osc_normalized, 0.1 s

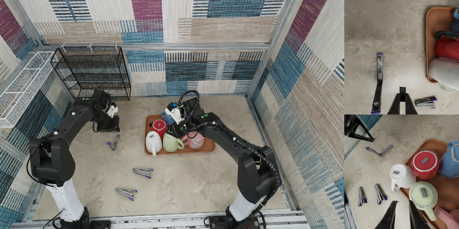R 358 -53 182, 29 66 -69, 66 -66 -35, 20. L 405 206 135, 17 -26 -95, -7 -97 25, 8. Camera -123 -58 883, 64 -1 -77, -3 -100 -2

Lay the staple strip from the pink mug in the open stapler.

[0.019, -0.003, 0.000, -0.042, -0.025, 0.022, 0.57, 0.039, 0.018, -0.024, 0.038, 0.003, -0.017, 0.90]
